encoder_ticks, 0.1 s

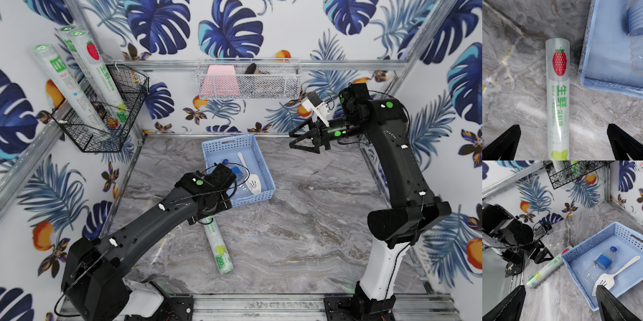R joints 9 116 139 -86 -64 -40, 382 -95 369, 5 92 -38, 92 -19 -35, 73. L joints -36 85 71 -63 -17 -58, 273 169 147, 32 12 -94, 41 -91 3, 91. Camera -56 61 808, 63 0 -78, 0 -100 0
2154,3369,3625,1068,1319,1595,73,1641,3019,2856,1327,1859,1384,91

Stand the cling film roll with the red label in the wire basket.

2154,3369,3625,1068,1319,1595,74,1640,3023,2852,1302,1855,1384,92
